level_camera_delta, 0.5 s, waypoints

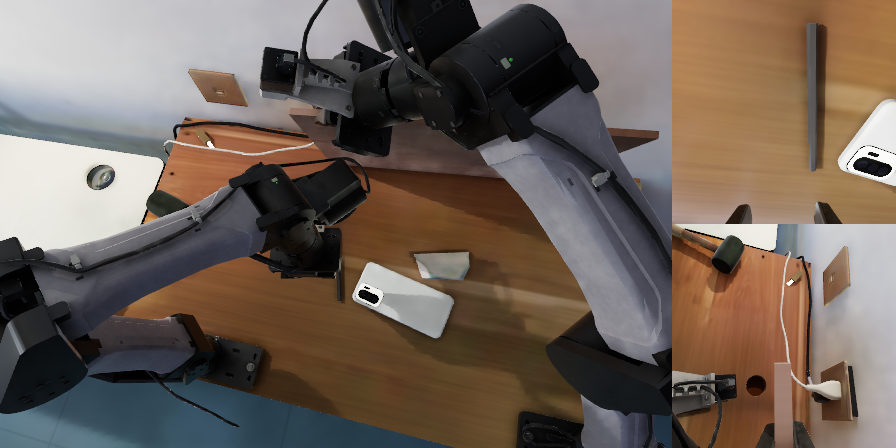R -58 402 277, -64 70 32, 15 -29 94, 9. L -100 633 146, 5 99 -9, 100 -5 -3, 36. Camera 712, -10 94 33, 99 11 0

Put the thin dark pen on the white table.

R500500500500500500497 L524533517510491505501
